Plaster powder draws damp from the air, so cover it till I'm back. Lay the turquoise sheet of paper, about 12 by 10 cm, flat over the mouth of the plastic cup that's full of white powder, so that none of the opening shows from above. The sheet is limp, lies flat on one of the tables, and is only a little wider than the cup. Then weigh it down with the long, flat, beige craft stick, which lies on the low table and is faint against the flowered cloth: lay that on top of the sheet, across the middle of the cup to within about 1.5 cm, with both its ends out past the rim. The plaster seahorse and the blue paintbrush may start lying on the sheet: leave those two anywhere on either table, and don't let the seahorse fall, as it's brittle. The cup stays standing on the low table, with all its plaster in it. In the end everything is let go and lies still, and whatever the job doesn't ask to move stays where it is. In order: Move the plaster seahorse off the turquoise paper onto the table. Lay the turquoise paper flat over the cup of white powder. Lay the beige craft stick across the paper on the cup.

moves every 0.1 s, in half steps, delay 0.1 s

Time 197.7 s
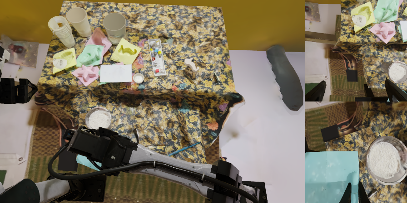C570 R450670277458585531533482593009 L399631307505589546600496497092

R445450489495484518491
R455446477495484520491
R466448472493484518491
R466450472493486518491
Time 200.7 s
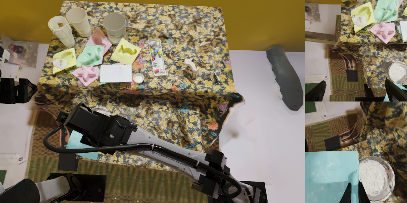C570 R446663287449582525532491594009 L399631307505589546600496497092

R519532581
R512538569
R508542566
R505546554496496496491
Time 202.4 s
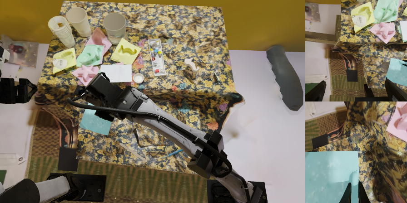C570 R451669307449583522532494595009 L399631307505589546600496497092

R498494500
hold
hold
hold
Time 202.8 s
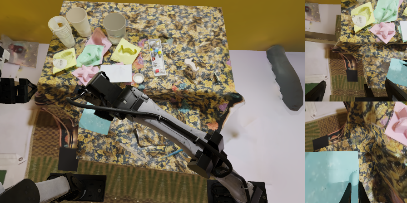C570 R451668307448582523531494595009 L399631307505589546600496497092

R502504500
R502508500
R502512498
R502518498
R508524496
R508518494
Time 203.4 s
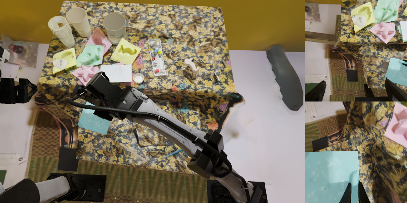C570 R450669308447582523531493595009 L399631307505589546600496497092

R508510494
R508502496
R508500496
R508500496
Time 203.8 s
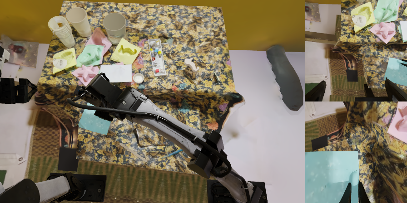C570 R450670308448582523531494595009 L399631307505589546600496497092

R508500496
R506496496
R508494496
R506494496
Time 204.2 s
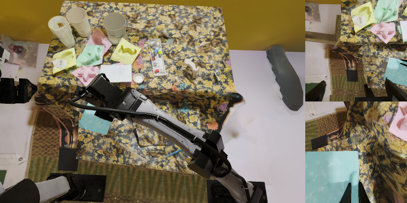C570 R450671307448583523531494595009 L399631307505589546600496497092

R504494496
R502494498
R502494498
R502494498
R502494498
R500496500
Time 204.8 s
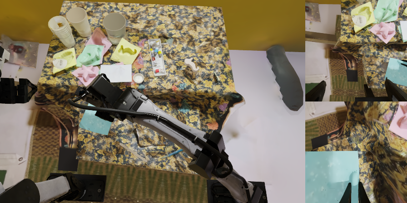C570 R451671307449583522531494595009 L399631307505589546600496497092

R500496500
R498496500
R498496500
R498496500
R498496500
R498496500500500500514
R498496500500500500511
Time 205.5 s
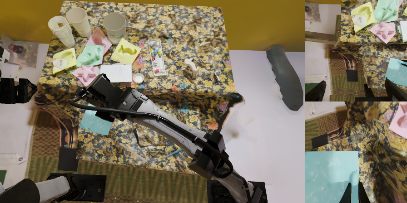C570 R451671307449583522531494595010 L399631307505589546600496497092

R498496502502500502508
R494494502
R496496502
hold
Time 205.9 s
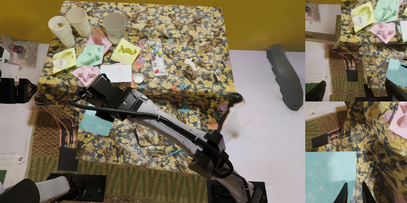C570 R451671307449583522531494595020 L399631307505589546600496497092

hold
hold
hold
hold
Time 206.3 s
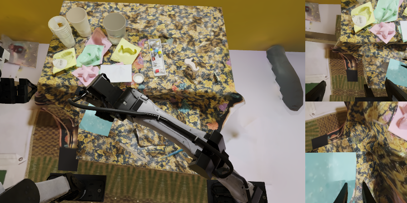C570 R451670307448583523531494595020 L399631307505589546600496497092

hold
hold
hold
hold
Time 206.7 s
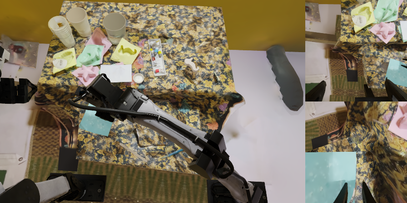C570 R451671307448583523531494595020 L399631307505589546600496497092

hold
hold
R500502500
R500504500
R500504500
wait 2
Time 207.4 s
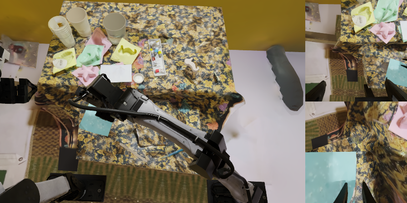C570 R451671307448583523531494595020 L399631307505589546600496497092

hold
R500502500500500498480
R500502500500500498480
R500500500500500500491
R498500502500500500491
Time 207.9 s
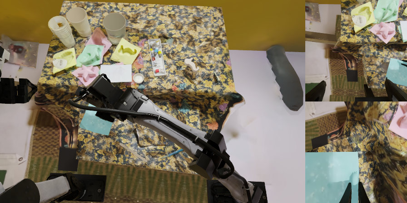C570 R451671307448583523531494595009 L399631307505589546600496497092

R498500500500500500491
R498496502
R498492502
R496488504
R496490504
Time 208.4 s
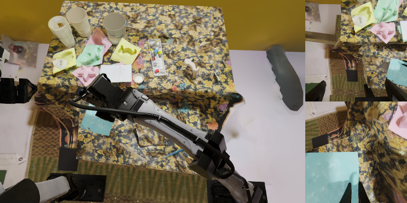C570 R452670307449583522531494595009 L399631307505589546600496497092

R494498504
R496510504
R496514504
R496516502
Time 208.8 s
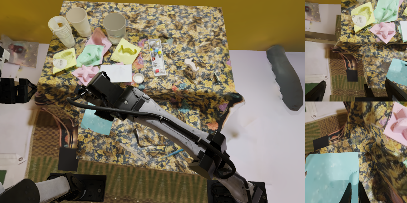C570 R452667307448582523531494595009 L399631307505589546600496497092

R496518504
R496518504
R496516504
R496518502
R498520502
R500518500
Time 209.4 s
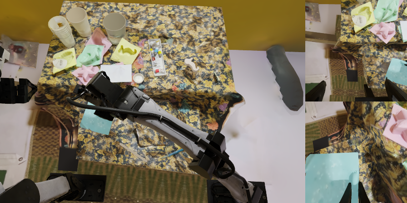C570 R451667307447582523531493595009 L399631307505589546600496497092

R500510500
R500504500
R500504500
hold
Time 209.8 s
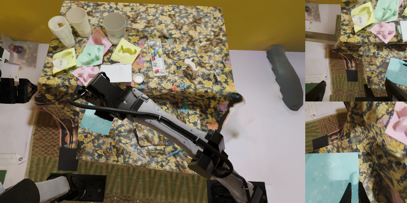C570 R451668307448582523531494595009 L399631307505589546600496497092

hold
hold
R500500500500500500514
R500500500500500500511
R500500500498500500508
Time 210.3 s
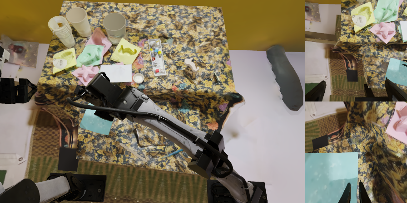C570 R451669307448583523531494595016 L399631307505589546600496497092

hold
hold
hold
R500496502
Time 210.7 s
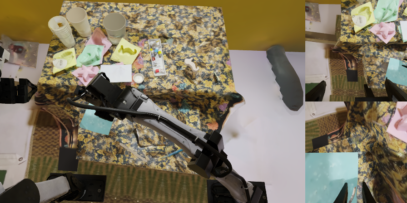C570 R451669307449583522531494595020 L399631307505589546600496497092

hold
hold
hold
hold
R502492500502500502500 L500500500500500500460
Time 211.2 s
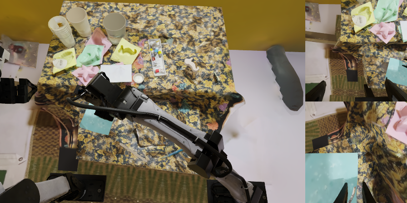C570 R451669307448583523531494595020 L399631307505589546600496497092

R500480500 L500500500500500500460
R516462499502504506500 L500500500500500500461
R530442500504508508500 L500500500500500500478
R574434496502518508500 L515506491498508504490
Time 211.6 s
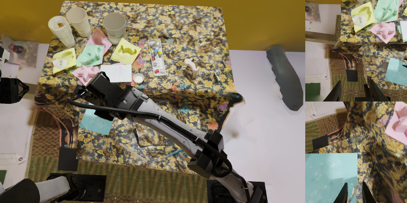C570 R451669307449583523532494595020 L399631307505589546600496497037

R610414493502528508500 L531512484496516508500
R640404490502538508500 L568530462493536516500
R652410493502544508500 L601540444489554525500
R658430490500546506500 L620546431488568533500
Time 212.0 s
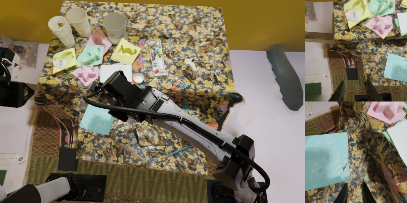C570 R465663306451583526540495591020 L403634305506590543600498491032

R658446490498546502500 L622548429488574537500
R658452490498546502500 L620556427486574539500
R660454488496546502500 L614560429486572539500
R661454486496546500500 L610562427486570537500
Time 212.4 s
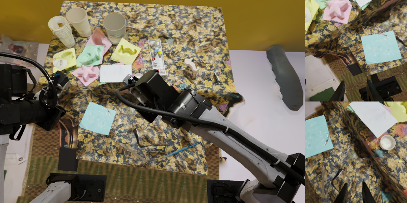C570 R490653305457583535559497580020 L426640295508594534587510452032

R661456486498546500500 L608562429488568533500
R657460485500544502500 L606560430488566529500
R657464485498544500500 L606560430488564527500
R657464483498544500500 L610562431485564525500
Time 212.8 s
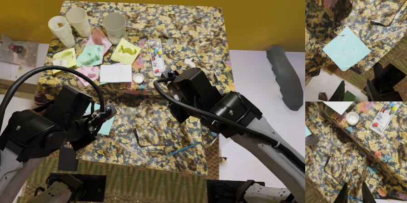C570 R519645304468585542578499562020 L452650282506597523548517414032

R655466483498542500500 L612568431485564525500
R655468481498542500500 L599580442485566523500
R651470479498540500500 L583590447485568521500
R647472477498538500500 L548616463485574519500
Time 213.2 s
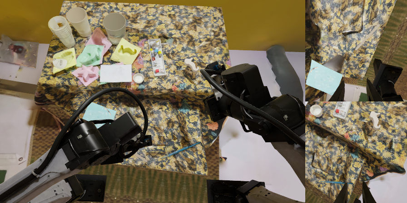C570 R546639303480586547592499540020 L472660272502599514511513401032

R643470477498534500500 L522638471483580515500
R639462480500532500500 L499648476479584515500
R633452482504528500500 L490650475477588513500
R625450482506524500500 L488620475479574511500
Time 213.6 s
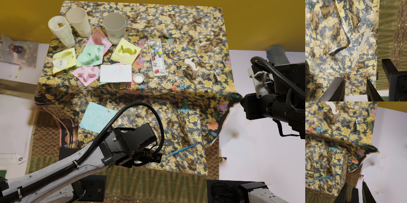C570 R573636301495589545599499514020 L479682271500600508474508404032

R619454481504522500500 L485588477481558509500
R585466487504514500500 L489548481486538505500
R556478495502506500500 L491526483490524503500
R522490497 L491516485492514500500
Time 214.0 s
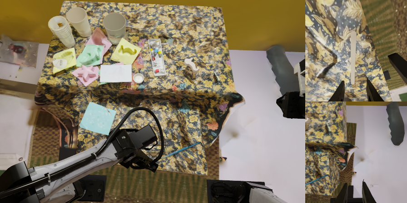C570 R593630299503589546600498497020 L478694269497600502451500413032

R504492498 L493514484492508500500
R494494496504494502500 L491514485492506500500
R494494494 L491514485492504500500
R494494494 L493510488494504500500
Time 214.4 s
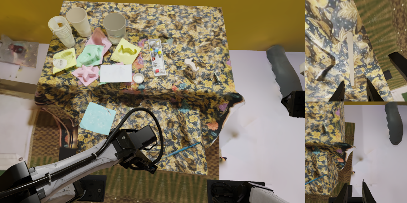C570 R596629299503589545600498497020 L478695269497600500447499415032

R494494494 L498504494
R494494494
R496494494
R498496494
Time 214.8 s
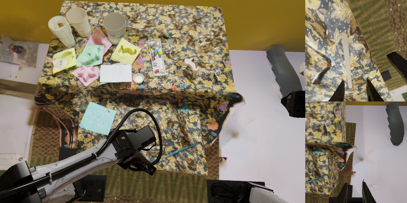C570 R596629299502589545600499498020 L477696268497600498446497416032

R498498496
hold
R500504500
R500506500
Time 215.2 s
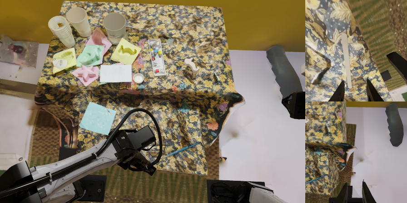C570 R595628298502588547600499498020 L477696267497600498446497416032

R500506500
R500506500
R500504500
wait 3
L502502506
L507504512
L511514517500498500500
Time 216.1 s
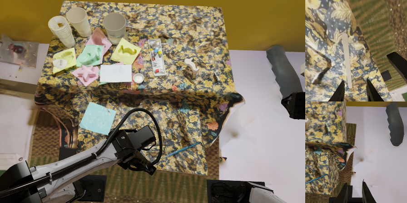C570 R595628298502589546600499498020 L477696268497600498446497416032

L515522521
L513524517
L509522510
L502516504
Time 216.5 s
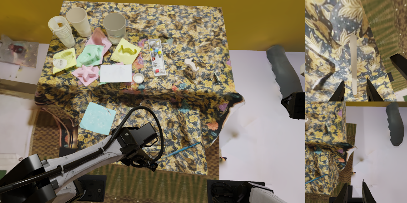C570 R595628298502589546600499498020 L479700271497600499447497415032

L498514498
L498516498
L498518498
L496520498
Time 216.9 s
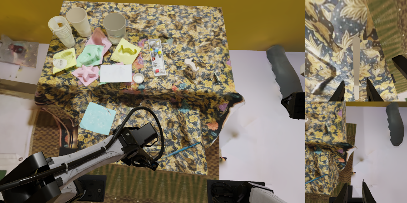C570 R595628298502589546600499498020 L480703271498600499447498415032

L496518498
L498510498
L498508498
L498508498
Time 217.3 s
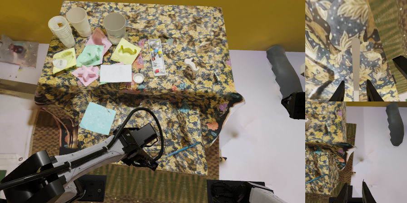C570 R595628298502589546600499498020 L479704271498600499447498415032

L498508498
L498508498
L498506498
L498508498
L498508498
L498508498
L498506498
L498508498
L498508498
L498508498
L498508498498500502468
L498508498498500502468
L496504496498500504490
L496500496498500504493
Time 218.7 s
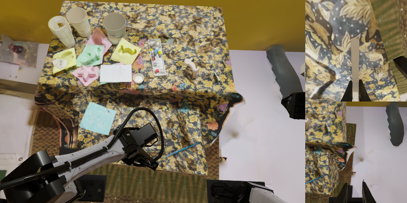C570 R595628298502589546600499498020 L480704271498600499447498415008

L496502496498500504493
L498502496498500502493
L498490498
L496480496
L500446500
L510414507504500496492
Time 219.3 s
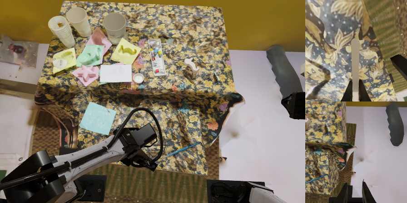C570 R595628298502589546600499498020 L478704270496600497447496415008

L527368518511500485492
L533342522517500477492
L531328520519500477492
L527326516517500477492
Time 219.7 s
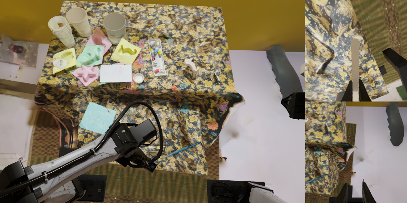C570 R595628298502589546600499498020 L477689269493600495447492415008

L519334521515500479492
L511344523515500481492
L479388545511502485492
L454430565509502489492
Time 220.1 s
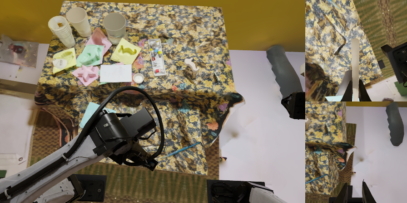C570 R595628298502589546600499498020 L477662272500600500448500414008

L421478583504506496492
L407500592502510500492
L401512592500514502492
L405524588496518504492
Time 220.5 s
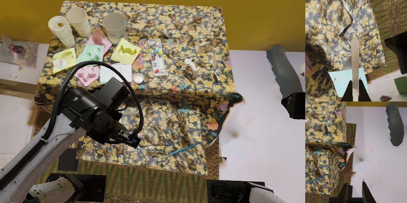C570 R595628298502589546600499498020 L463659286500600500454500411008

L428524568496520504492
L449516549498520504492
L478502527502518502492
L491494519504512500492
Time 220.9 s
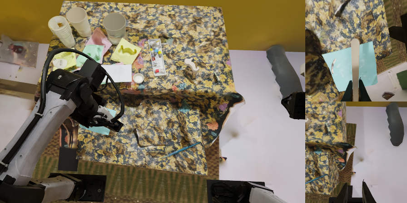C570 R595628298502589546600499498020 L451664296498600495451494413008

L499490514506508500492
L501488512506506500492
L501488512506504500492
L501488512506504500492
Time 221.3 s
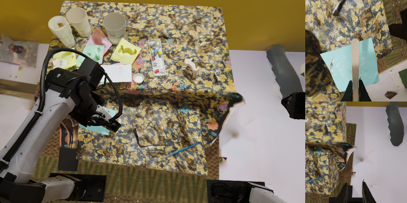C570 R595628298502589546600499498020 L450664296498600494448494415008

L501488512506502500492
L501492510
L498496506
L498498504
